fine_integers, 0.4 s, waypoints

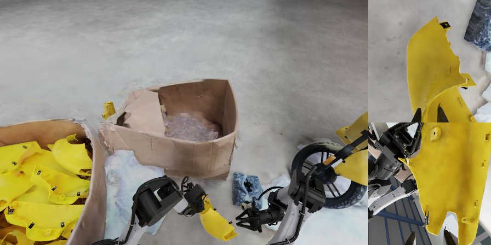R 173 -221 298, -18 97 -17, -58 -25 -78, 25. L 247 -45 209, 19 -42 -89, 19 -87 45, 14. Camera -41 24 1194, 67 4 -74, 6 -100 0
17272,-22121,29820,-17336,4243,6151,2521,24724,-4520,20930,26576,3132,1969,1442

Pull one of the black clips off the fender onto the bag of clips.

16663,-22506,30621,-17474,3898,5853,2594,24934,-4742,20910,26566,2967,2129,0
